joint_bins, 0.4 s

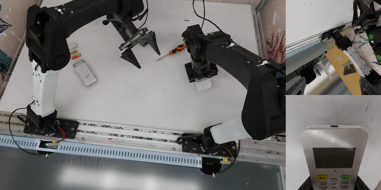R joints 22 87 56 -57 19 5, 257 -258 68, 15 -28 -95, 28 -91 31, 55. L joints -35 125 114 -90 61 -36, 236 -44 186, -58 -66 -48, 35 -74 58, 81. Camera -114 -67 719, 38 4 -93, 11 -99 0

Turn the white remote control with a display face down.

210 96 93 146 181 154 121 128 128 128 128 128 128 226
